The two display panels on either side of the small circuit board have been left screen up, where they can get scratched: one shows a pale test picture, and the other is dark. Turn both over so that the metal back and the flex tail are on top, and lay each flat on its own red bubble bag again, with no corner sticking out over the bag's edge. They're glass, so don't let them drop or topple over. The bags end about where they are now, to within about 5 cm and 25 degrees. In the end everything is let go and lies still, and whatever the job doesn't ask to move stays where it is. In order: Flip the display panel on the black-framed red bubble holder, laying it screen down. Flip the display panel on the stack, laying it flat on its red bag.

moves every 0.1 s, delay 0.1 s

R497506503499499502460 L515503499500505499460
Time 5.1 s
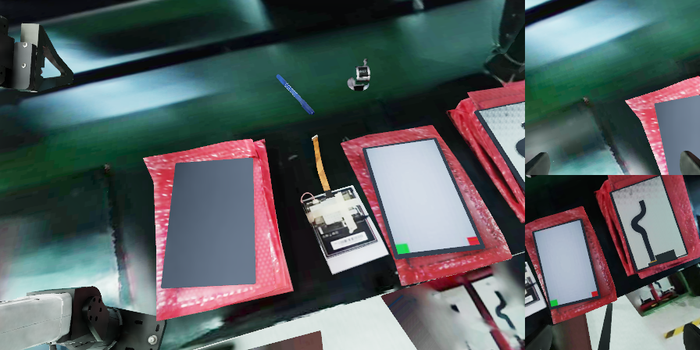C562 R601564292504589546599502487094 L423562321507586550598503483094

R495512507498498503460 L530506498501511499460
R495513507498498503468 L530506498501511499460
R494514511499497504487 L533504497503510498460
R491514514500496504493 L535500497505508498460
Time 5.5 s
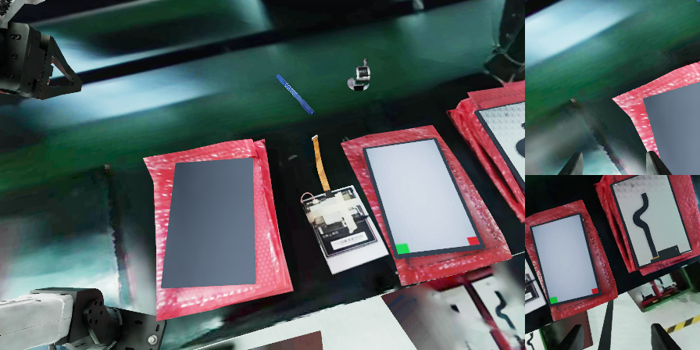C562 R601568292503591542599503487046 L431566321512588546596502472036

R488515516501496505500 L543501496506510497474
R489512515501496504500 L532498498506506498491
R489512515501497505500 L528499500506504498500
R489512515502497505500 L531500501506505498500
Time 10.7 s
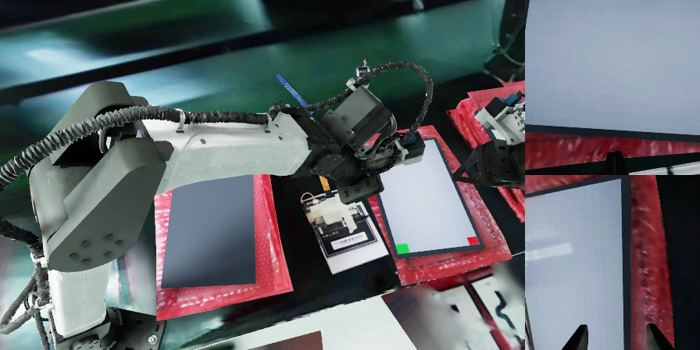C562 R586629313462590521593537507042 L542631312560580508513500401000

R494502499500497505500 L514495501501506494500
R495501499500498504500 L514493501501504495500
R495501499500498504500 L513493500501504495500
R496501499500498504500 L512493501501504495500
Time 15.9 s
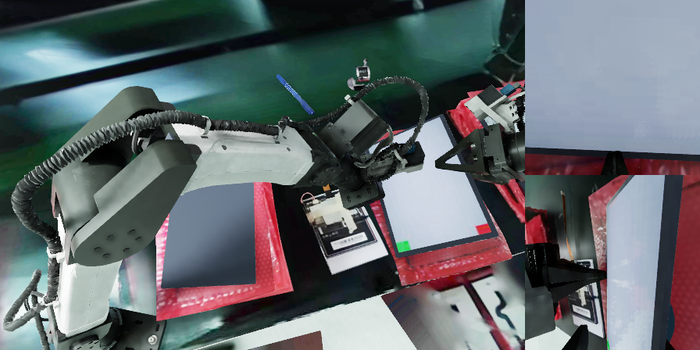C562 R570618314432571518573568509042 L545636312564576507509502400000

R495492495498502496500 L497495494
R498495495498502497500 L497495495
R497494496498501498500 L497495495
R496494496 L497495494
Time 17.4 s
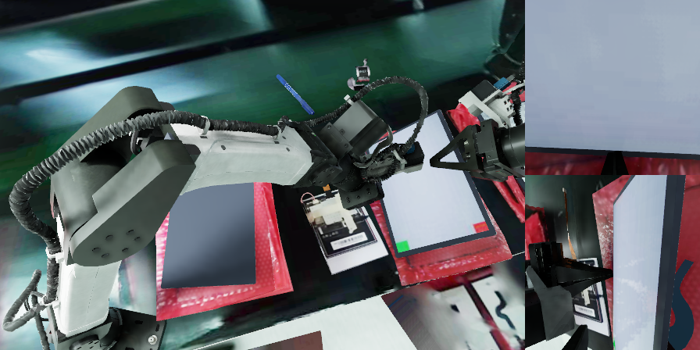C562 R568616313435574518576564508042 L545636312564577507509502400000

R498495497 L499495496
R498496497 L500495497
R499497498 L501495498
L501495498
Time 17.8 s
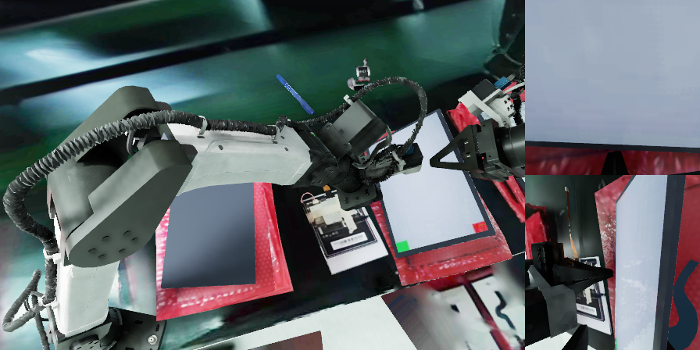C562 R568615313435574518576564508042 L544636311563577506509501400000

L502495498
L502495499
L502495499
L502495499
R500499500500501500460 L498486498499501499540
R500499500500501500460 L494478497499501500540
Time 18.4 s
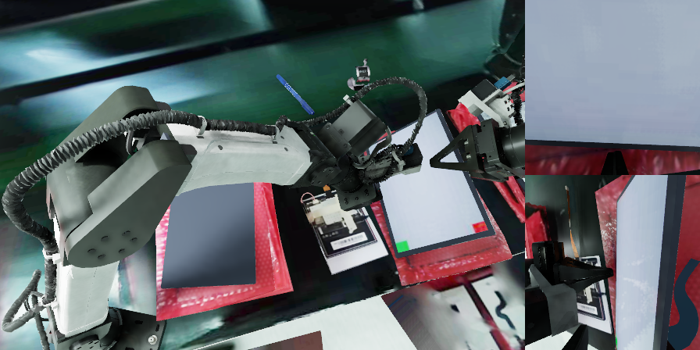C562 R568615312435574517576564508030 L544636311563578506509501400007

R500499500501500500481 L487466493499501502538
L482460490498502504513
L478459487498502506507
L482471490497502506500
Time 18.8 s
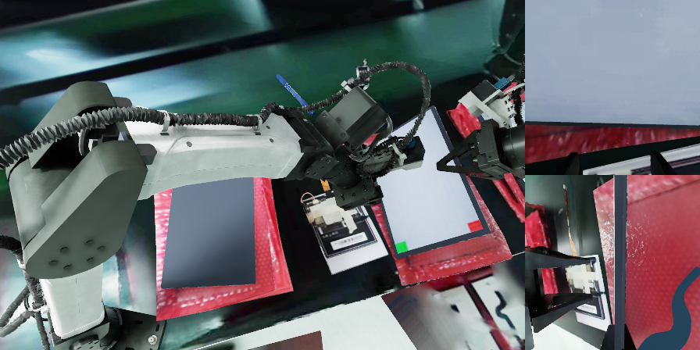C562 R568615312436575517577564507003 L540627308561579504507500400052

R502494501 L481474487497502507500
R504490502 L480473484497502508500
R506485502 L477467480497502508500
R506484503 L484468487499502505500
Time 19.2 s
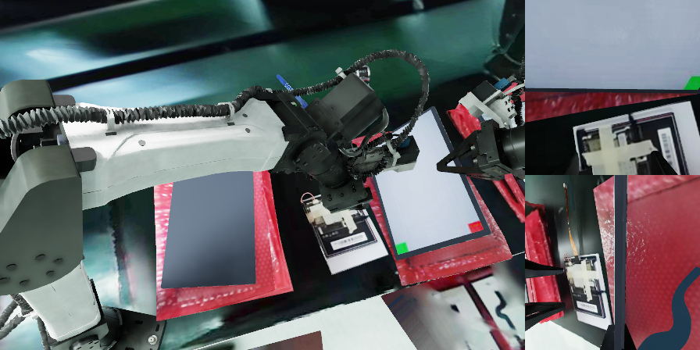C562 R568615311436575516576564506003 L532620304554584500506496400052

R505479505504500495498 L483469484500502505500
R503475505505499490498 L480474479499502507500
R503470506506499486498 L475475473499502508500
R500474506505499488498 L480479479500501507500
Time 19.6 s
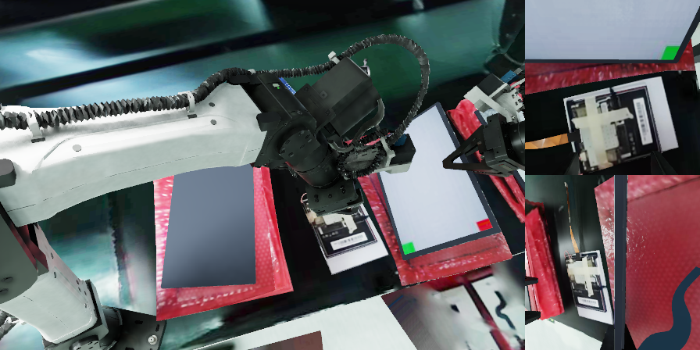C562 R569610311440578516580560507003 L525612298549587496504493400052

R501480505504500488498 L477483479500501508500
R504486504502501486498 L472489477499500510500
R505486505503501484498 L468491473499500512500
R505485507504501486498 L473493478499500510500
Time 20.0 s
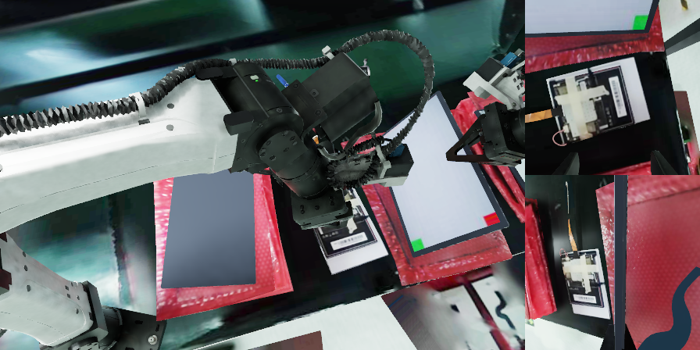C562 R568605311450585516586549511003 L519605290545589493501492400052

R507486507505502486498 L471496477499499510500
R508488508505502485498 L467500475498498512500
R509489509505502483498 L463500471498498513500
R508489510506501486498 L471499477499498511500
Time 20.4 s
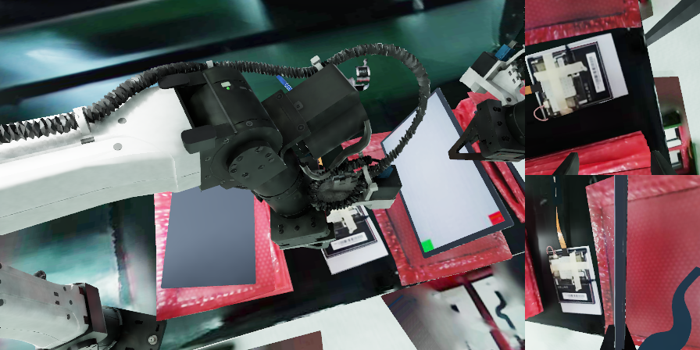C562 R568603310461591516592537513003 L511602282538592490499490401052

R509489511507502485498 L470501478499498511500
R511489510507502483498 L467504477499498512500
R511488511507501481498 L461505473499499513500
R510488512507502485498 L469503480499498511500
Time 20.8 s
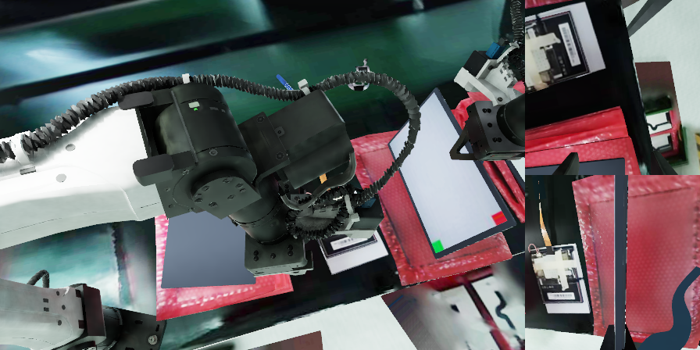C562 R568602310473595517596524515003 L503601273531594487498487401052

R512489513508502484498 L468504481500498511500
R513490513508502483498 L465507481499498512500
R513490513509502481498 L459510476499499514500
R512490513508502484498 L467507482500498512500
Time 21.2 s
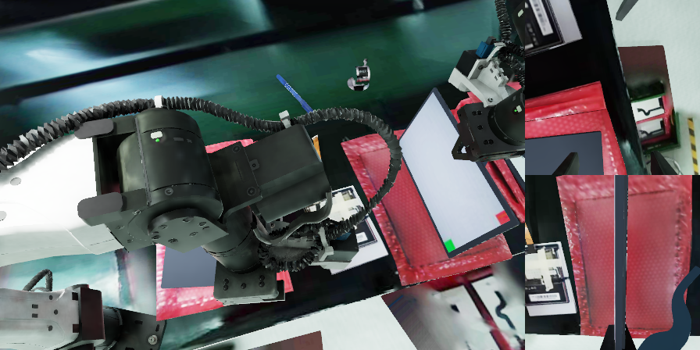C562 R569601310486597517598511517003 L494601265524596484497485401052

R513490513509502481498 L466509485499498513500
R515492513510502476498 L463512486499499515500
R514492512509502480498 L469511490499499514500
R514495512510502478498 L479506495500499510500
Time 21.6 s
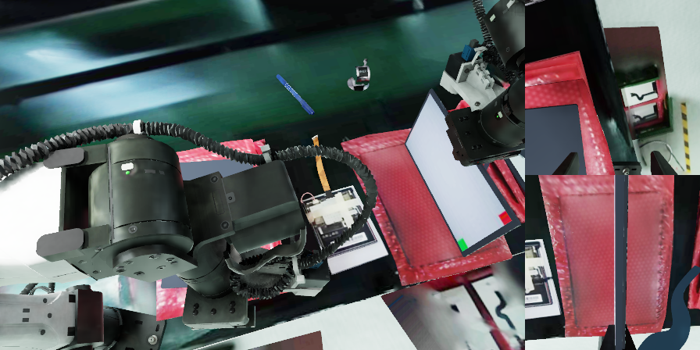C562 R569600310501598519598495520003 L485603259515597482498482402052

R517498512510503475498 L489503500501498507500
R515502512511502470498 L492503502502498506500
R513503515512502469498 L493503502502498505500
R512504517514503468498 L493503502502498505500
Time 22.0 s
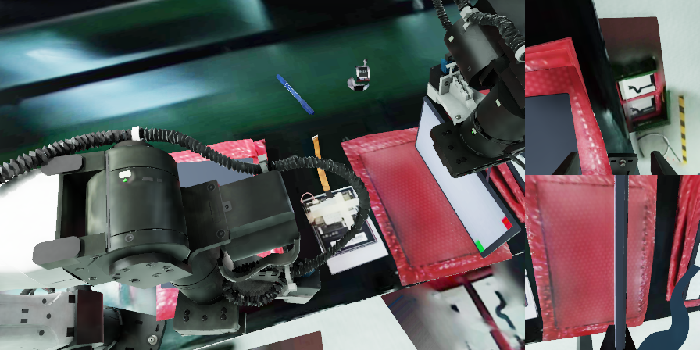C562 R569601308520596521594475524003 L482604258513597481498481402052

R512506518514503467498 L493503502502498505500
R512510519513504474497 L493503502502498505500
R513513520511505481498 L493503502502498505500
R514512519510505488498 L493503502502498505500
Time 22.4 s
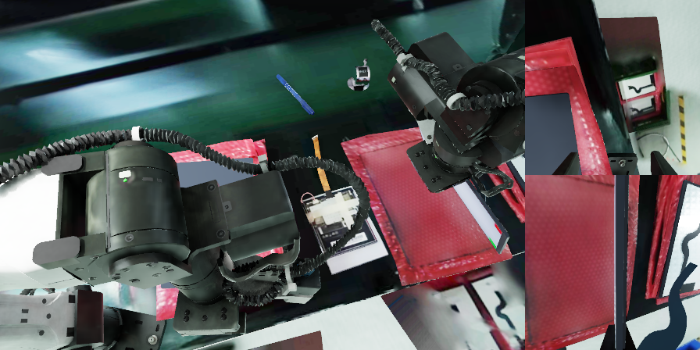C562 R568604308540588527585454525003 L482604258512597481498481402052

R512510519509505490498 L494502502502499505500
R510509518508504492498 L495502501501499504500
R510509517508504492498 L497502501
R510510516507503492498 L499501501
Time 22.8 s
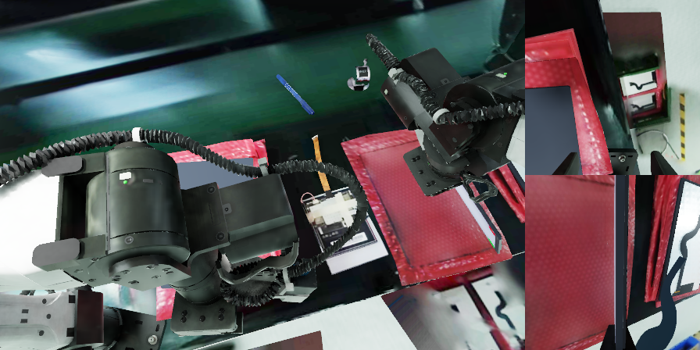C562 R569607308542586528584451523003 L481604259510598482500482402052

R510511515506503492498
R509509516506503492498
R509506516507503492498
R509505515506503492498
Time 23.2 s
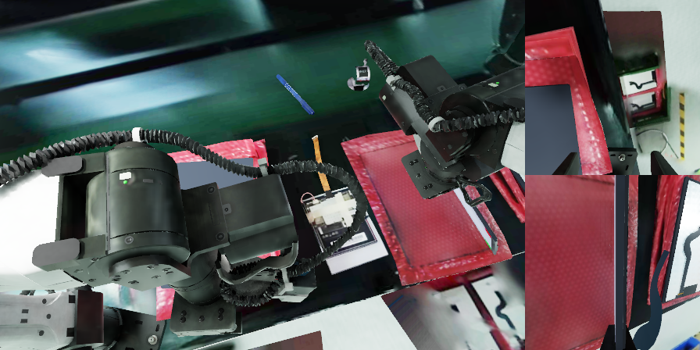C562 R569609308543586529584451522003 L481604259509598482500482402052

R509505515506503492498
R509505514505503493498
R509505514505503493498
R509504514505503493498
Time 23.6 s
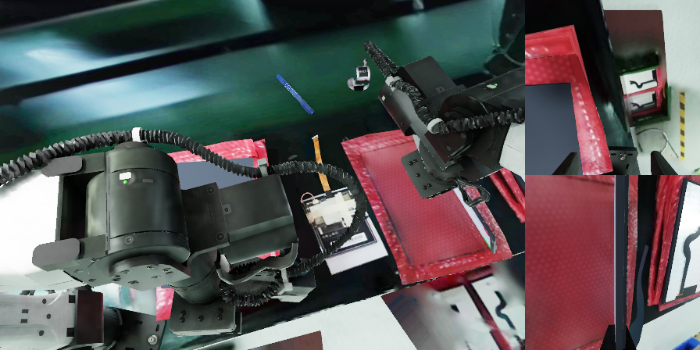C562 R569609309543585529584450522003 L480604259509598482500482402052

R509504514505503493498
R509504514505503493498
R509504514505503493498
R509504514505503493498
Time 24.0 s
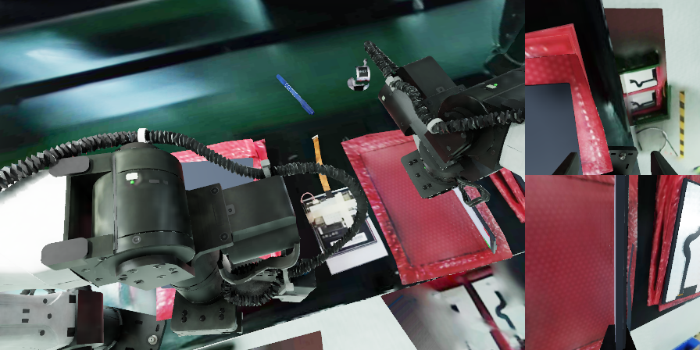C562 R569609309543585529584450522003 L480604259508598482501482402052

R509504512505503493498
R508502508504502494498
R506500504502501496498
R506499502501501497498
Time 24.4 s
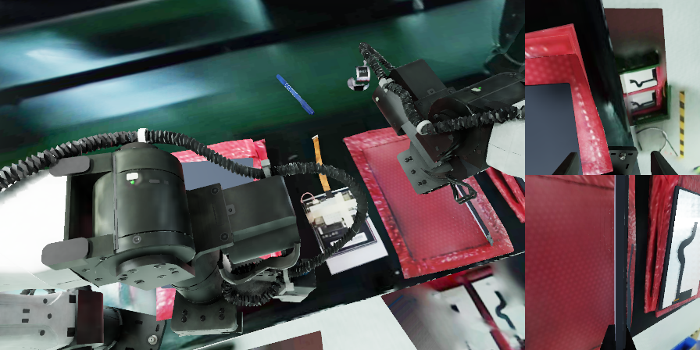C562 R570610312547583532582446519003 L480604259508598482501482402052

R506499501501501497498
R505499501501501497498
R505499501501501497498
R505498501501501497498
R506498501501501497498
R505498501501501497498
R506498501501501497498
R505498501501501497498
R506498501501501497498
R505498501501501497498
R506499501501501497498
R503500499501499495540 L502515498500500497500
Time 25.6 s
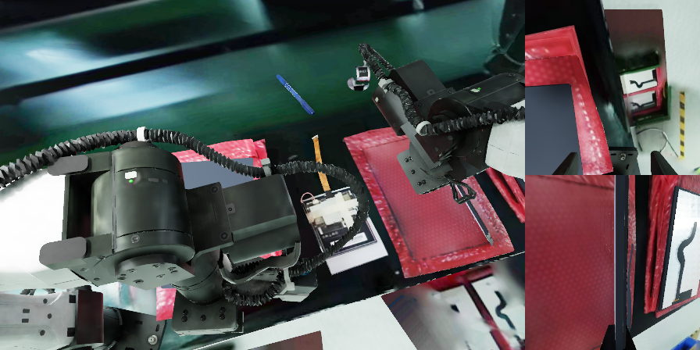C562 R570611312547582532582446519003 L481604259508598482501482402052

R500501498502497492540 L504530497500499494500
R498502496502495491525 L506544496501498491500
R497502495501495492500 L510536497501498489500
R493505495503496486500 L516526499502499487500
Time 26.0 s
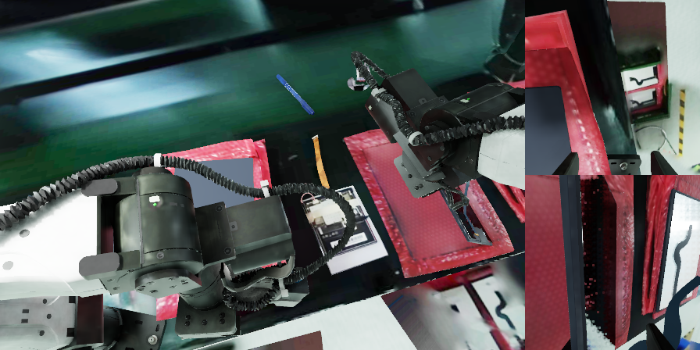C562 R569611312550580535579442520042 L478614258506598482502482402052

R490508495504498480500 L518522501502499487500
R484518493504499478500 L514522501501500490500
R483525492505501479500 L511520502500500492500
R487525493505502486500 L510514509500500492500
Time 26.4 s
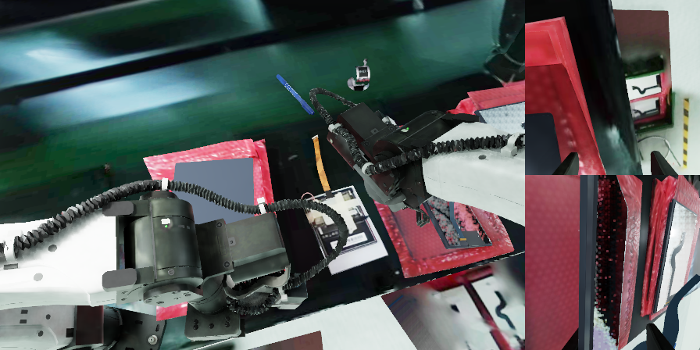C562 R562617311559570539568430523042 L479621258511598483502483402052

R490525493505503492500 L509511516500500493500
R493524495503503501500 L508510526500501493500
R493526495501502507500 L508510536501502494500
R493524496498501512500 L507510544504503495500
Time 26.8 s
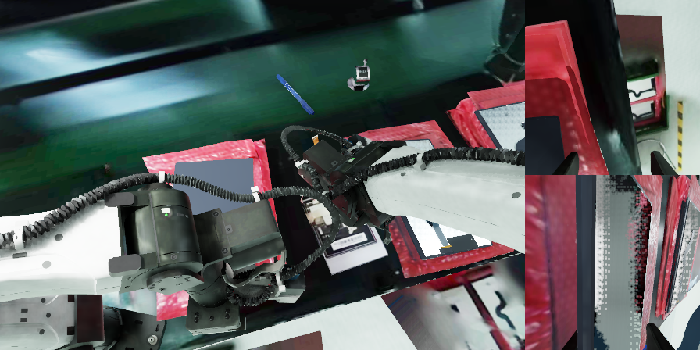C562 R558626309564566540564426519042 L480621259514596477503476403052

R492523496496500516500 L506511553508503497500
R491519496494500518500 L505512559512503497500
R489514496494499518500 L503513564514503498500
R488512494493499518500 L502513564515503498500
